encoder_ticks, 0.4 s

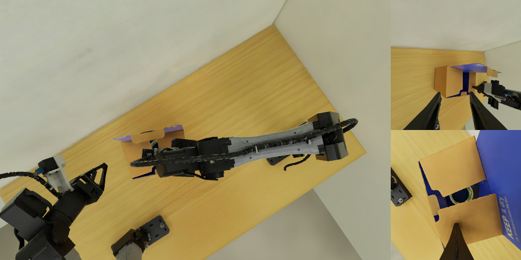R joints 68 97 84 -52 6 13, 170 57 176, 25 35 -90, 81 -59 0, 0. L joints 10 63 67 -69 42 0, 241 238 267, 43 -61 -66, -16 -77 61, 51. Camera 128 7 949, 10 -6 -99, -53 -85 0
2818,3154,3001,1457,2114,2191,0,2162,2764,2815,1264,2532,2045,51

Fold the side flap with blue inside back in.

2823,3180,2981,1509,2117,2189,0,2162,2764,2815,1264,2531,2045,50
